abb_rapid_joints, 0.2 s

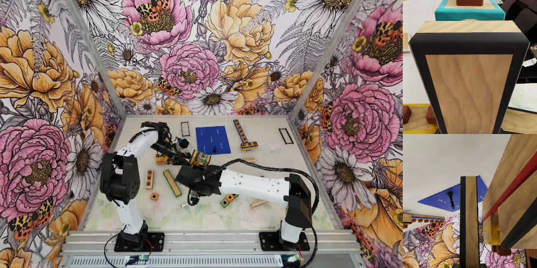R joints 70 105 90 -56 44 -97, 249 37 175, 73 -2 -68, 25 94 25, 15. L joints -11 107 87 -80 61 99, 283 97 188, -26 -85 -46, -96 27 3, 31. Camera -124 54 866, 64 -1 -77, -1 -100 1
T_ROB_R: MoveAbsJ [70.1,104.9,89.9,-55.5,43.9,-96.8], vmax, fine, tool0;
T_ROB_R: g_MoveTo 15.2;
T_ROB_L: MoveAbsJ [-11.4,106.6,86.6,-80.0,61.5,99.1], vmax, fine, tool0;
T_ROB_L: g_MoveTo 31.0;

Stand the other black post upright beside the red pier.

T_ROB_R: MoveAbsJ [70.2,104.9,90.0,-55.1,43.5,-96.9], vmax, fine, tool0;
T_ROB_R: g_MoveTo 0.0;
T_ROB_L: MoveAbsJ [-11.9,106.1,85.9,-79.0,61.2,98.0], vmax, fine, tool0;
T_ROB_L: g_MoveTo 0.0;
